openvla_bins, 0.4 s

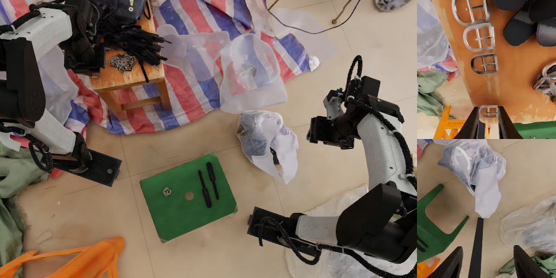R 317 -3 826, -9 21 97, 99 15 6, 58. L -340 -198 856, -10 26 96, 99 -6 12, 22. Camera 1239, 9 -20 -98

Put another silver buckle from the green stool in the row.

128 128 128 128 128 128 159 126 124 134 130 126 115 0
